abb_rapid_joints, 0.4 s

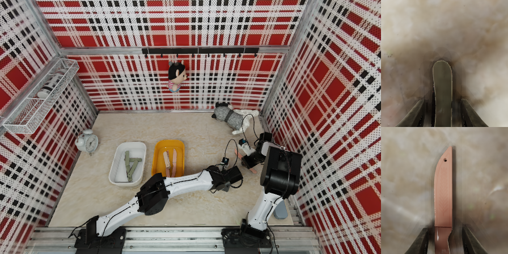R joints -19 108 62 -32 -14 -47, 361 -381 15, 27 18 -94, 51 -86 -2, 42. L joints -70 153 134 -53 -21 -45, 254 -218 15, 43 -15 -89, -37 -93 -2, 42. Camera -120 -73 902, 64 0 -77, 0 -100 0
T_ROB_R: MoveAbsJ [-18.9,108.1,62.4,-31.7,-14.2,-47.3], vmax, fine, tool0;
T_ROB_R: g_MoveTo 41.7;
T_ROB_L: MoveAbsJ [-70.3,152.6,134.1,-53.0,-21.0,-45.0], vmax, fine, tool0;
T_ROB_L: g_MoveTo 42.0;

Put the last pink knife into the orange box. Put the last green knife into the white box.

T_ROB_R: MoveAbsJ [-18.9,108.1,62.3,-31.7,-14.1,-47.3], vmax, fine, tool0;
T_ROB_R: g_MoveTo 8.2;
T_ROB_L: MoveAbsJ [-70.2,152.0,132.7,-52.1,-20.8,-44.9], vmax, fine, tool0;
T_ROB_L: g_MoveTo 8.0;
